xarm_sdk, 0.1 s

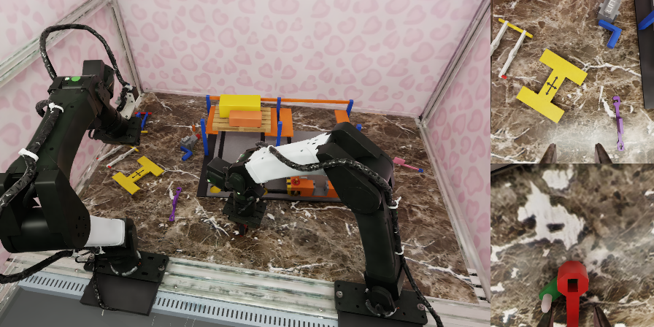R 156 30 16, 5 2 -100, -20 -98 -3, 30. L 240 342 209, 42 0 -91, 0 -100 0, 30. Camera -278 -32 746, 67 10 -74, 15 -99 0
right.set_servo_cartesian([156.3, 30.3, 16.5, -178.5, -2.5, -11.4])
right.set_gripper_position(266)
left.set_servo_cartesian([239.7, 342.2, 208.7, 180.0, -25.0, -0.1])
left.set_gripper_position(260)

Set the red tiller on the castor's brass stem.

right.set_servo_cartesian([156.6, 30.3, 16.2, -178.5, -2.5, -11.3])
right.set_gripper_position(241)
left.set_servo_cartesian([239.9, 342.2, 208.9, 180.0, -25.1, -0.1])
left.set_gripper_position(258)
